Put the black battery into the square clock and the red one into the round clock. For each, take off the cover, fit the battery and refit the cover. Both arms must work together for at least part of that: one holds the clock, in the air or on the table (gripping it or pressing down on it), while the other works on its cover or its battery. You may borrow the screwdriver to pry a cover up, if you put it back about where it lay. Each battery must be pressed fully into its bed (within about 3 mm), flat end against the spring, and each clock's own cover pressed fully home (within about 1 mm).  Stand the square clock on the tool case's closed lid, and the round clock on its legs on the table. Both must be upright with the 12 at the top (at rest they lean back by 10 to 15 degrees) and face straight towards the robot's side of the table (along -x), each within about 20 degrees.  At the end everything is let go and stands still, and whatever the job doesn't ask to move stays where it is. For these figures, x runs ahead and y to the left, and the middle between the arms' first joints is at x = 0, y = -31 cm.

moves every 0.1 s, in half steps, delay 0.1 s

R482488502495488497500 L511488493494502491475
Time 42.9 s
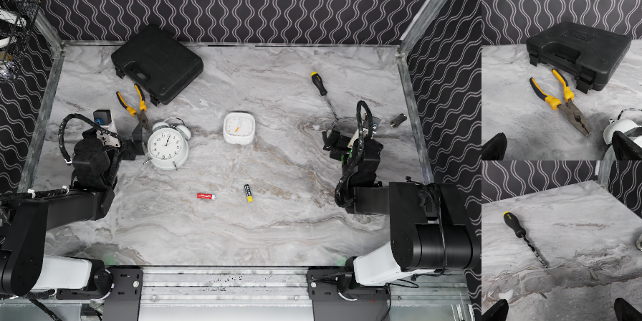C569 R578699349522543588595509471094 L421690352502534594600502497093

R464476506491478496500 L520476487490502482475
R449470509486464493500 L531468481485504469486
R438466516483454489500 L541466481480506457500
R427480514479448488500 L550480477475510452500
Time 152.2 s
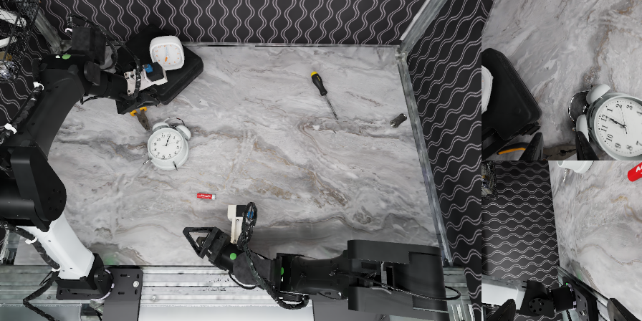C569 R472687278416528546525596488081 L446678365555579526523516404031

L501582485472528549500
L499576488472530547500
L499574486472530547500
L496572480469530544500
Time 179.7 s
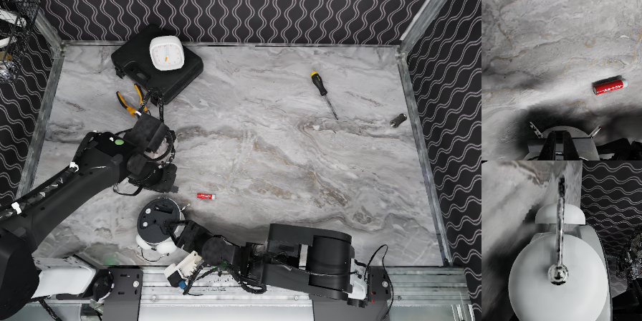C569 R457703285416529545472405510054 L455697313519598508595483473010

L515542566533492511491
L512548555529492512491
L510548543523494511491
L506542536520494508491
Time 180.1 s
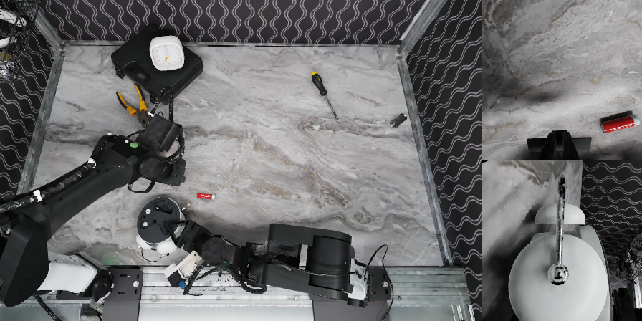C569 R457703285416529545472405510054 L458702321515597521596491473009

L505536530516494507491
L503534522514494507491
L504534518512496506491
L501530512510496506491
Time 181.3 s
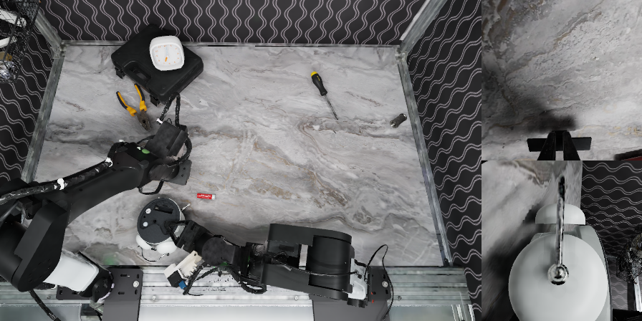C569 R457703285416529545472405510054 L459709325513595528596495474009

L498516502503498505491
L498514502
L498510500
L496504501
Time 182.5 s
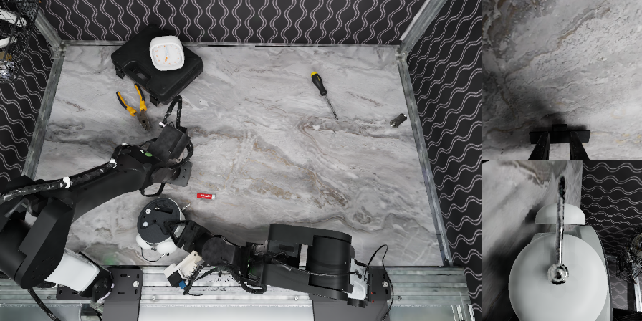C569 R457703285416530545472405510053 L458711326510595530597498474020

hold
L501486496
L500474492
L500464490
L497456488
L498466490
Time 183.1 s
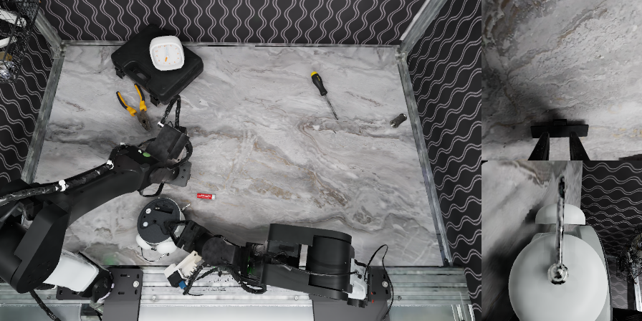C569 R457703285416530545472405510053 L458709325511595530597497475020

L501474494
L503482497
L506482501
L507482503
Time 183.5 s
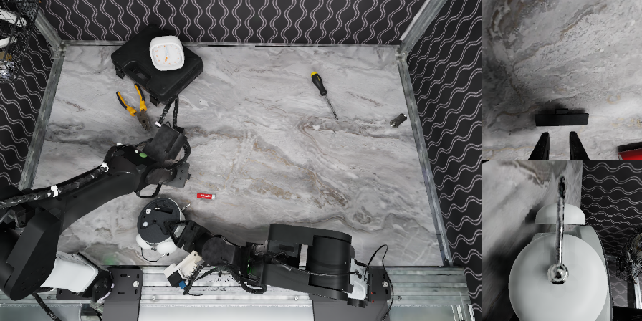C569 R457703285416530545472405510053 L457707323510595529597498475020

L507482505
L507482505
L507486503
L502494502
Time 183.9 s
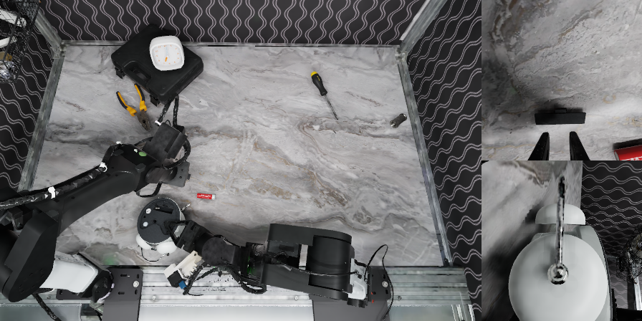C569 R457703285416530545472405510053 L458706324511595530597497475020

hold
hold
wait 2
L505490497499508504506
L513478493495516507506
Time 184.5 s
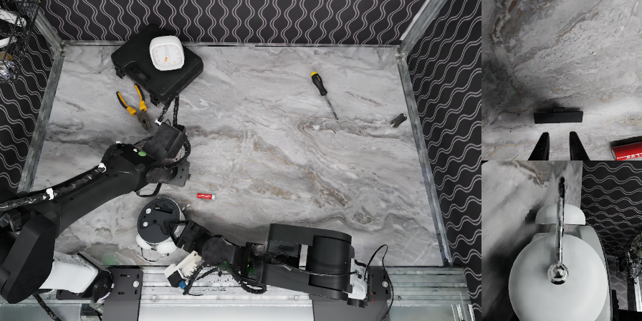C569 R457703285416530545472405510053 L458705324511595530597497474021

L520474487494530512500
L520480481491540514500
L518492469486548520500
L517500465482550522500
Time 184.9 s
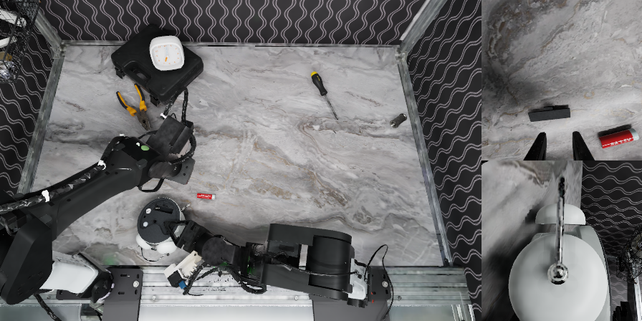C569 R457703285416530545472405510053 L462699324512595529593500463025

L520508463483552524500
L522512460481552525500
L521512458481552525500
L524512460482552522500
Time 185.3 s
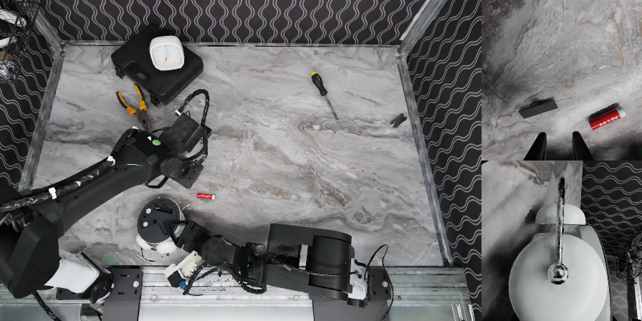C569 R457703285416530545472405510053 L467697320509597522581505441025

L524512460482552522500
L524514460482552522500
L524516460483552524500
L522518460483552524500
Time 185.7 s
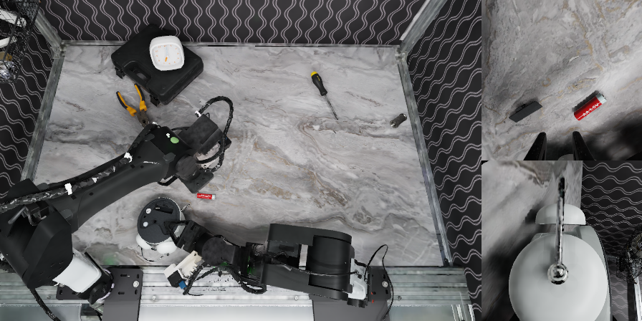C569 R457703285416530545472405510053 L474695316506599515563508423025

L520522461483552524500
L516522464483552524500
L513524466483552526500
L511526469483552526500
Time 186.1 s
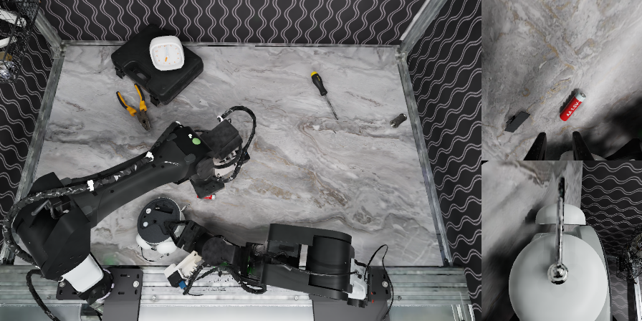C569 R457703285416530545472405510053 L480696312501600509541507409025

L506530470483552526500
L500530473483550524500
L493526479486538521500
L488526484490530519500
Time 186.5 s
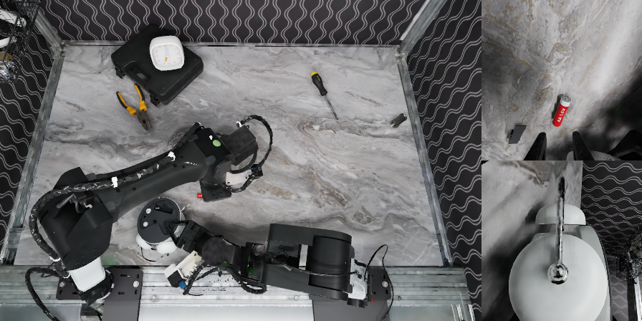C569 R457703285416530545472405510053 L484698309495600503518504402025

L486528485491524516500
L489532486491520516500
L491536486491520516500
L491534488491518514500
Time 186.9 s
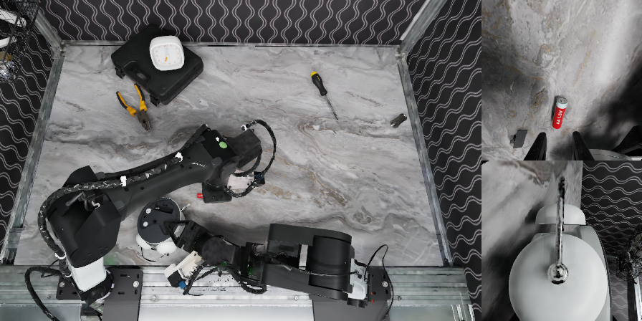C569 R457703285416530545472405510053 L484700308492600502508503400025

L490528490492514512500
L488520492494508510500
L488518494496506509500
L488518494496504509500
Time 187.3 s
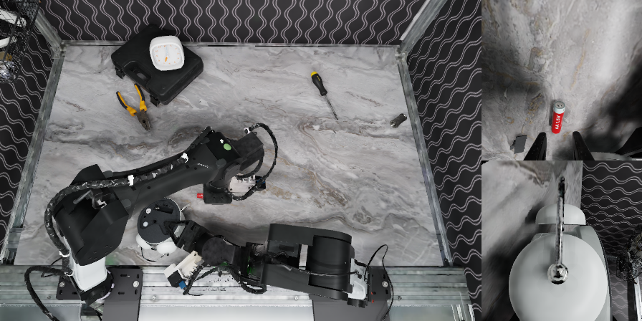C569 R457703285416530545472405510053 L484701307490599501503501400025

L488518492496504509500
L490516492496504509500
L490510494497502507500
L493506495
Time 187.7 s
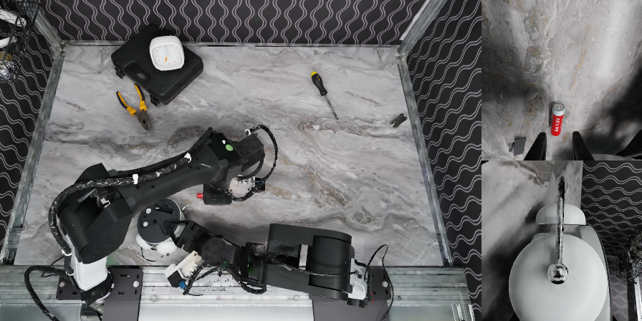C569 R457703285416530545472405510053 L484703307487599500501501400025

L495502497
L495502497
L497502497
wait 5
L498516502498510500500
L499526506498518500500
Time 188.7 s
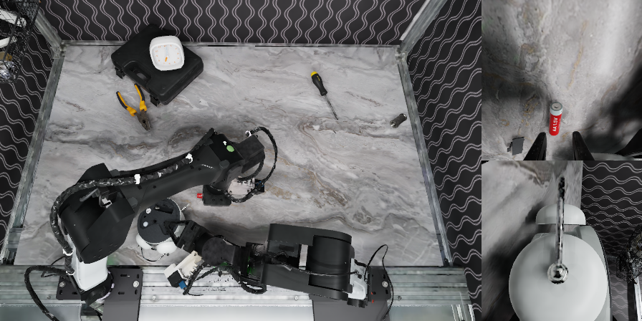C569 R457703285416530545472405510053 L483704306486599500501500400025

L502526508500518498500
L507526511502514498500
L509524512503510495500
L509522514503508495500
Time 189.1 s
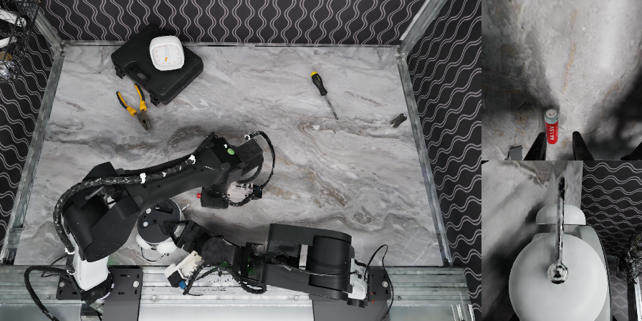C569 R457703285416530545472405510053 L482707306484599499493498400025

L507522513503506495500
L507520513503504495500
L507516513503502495500
L507516511503500495500
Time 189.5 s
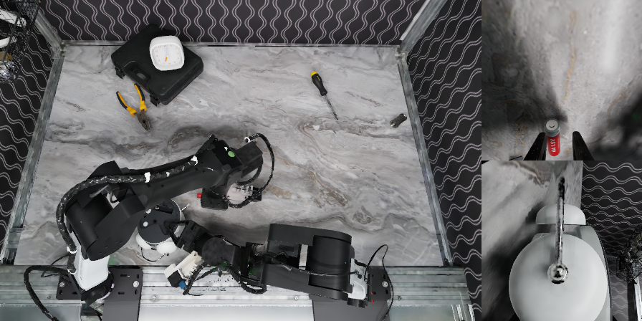C569 R457703285416530545472405510053 L482710306484599499491498400025

L507518511503500495500
L505514511
L507510511
L507504511
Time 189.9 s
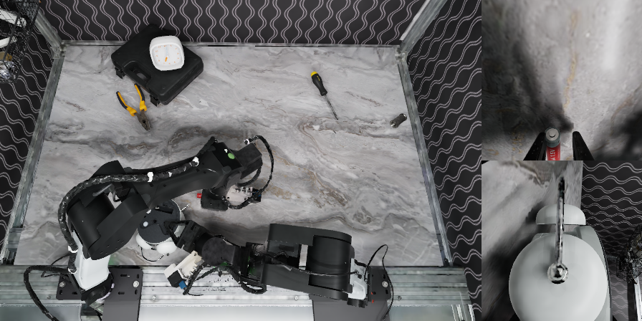C569 R457703285416530545472405510053 L482712306484599499490498401025

L507502511
L505502511
L505502511
L506502507
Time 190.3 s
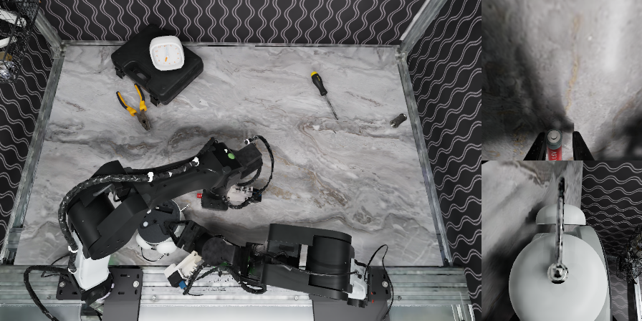C569 R457703285416530545472405510053 L482713306485599500490498401025

L503502505
L501502504
hold
hold
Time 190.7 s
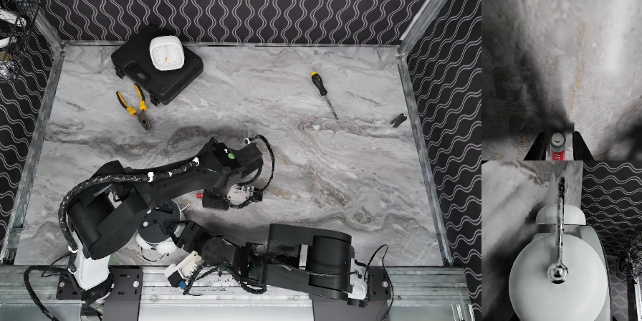C569 R457703285416530545472405510053 L483713307486599501489499401025

L498500500500500500474
L498500500500500500474
L498500500500500500488
L498500500500500500488
